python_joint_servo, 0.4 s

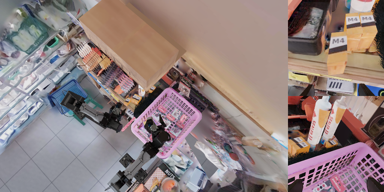R joints 0 65 37 2 -46 -42, 324 -187 213, 62 72 -31, 78 -51 36, 81. L joints -72 106 53 -25 -57 -78, 236 45 55, 84 15 -53, 20 -98 3, 55. Camera 120 -297 1501, 20 19 -96, 70 -71 0
right.servo_j([0.000, 1.142, 0.642, 0.038, -0.804, -0.734])
right.gripper.move(0.081)
left.servo_j([-1.257, 1.854, 0.931, -0.430, -0.999, -1.354])
left.gripper.move(0.055)

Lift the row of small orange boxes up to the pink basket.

right.gripper.move(0.082)
left.servo_j([-1.183, 1.911, 0.905, -0.249, -0.967, -1.196])
left.gripper.move(0.054)
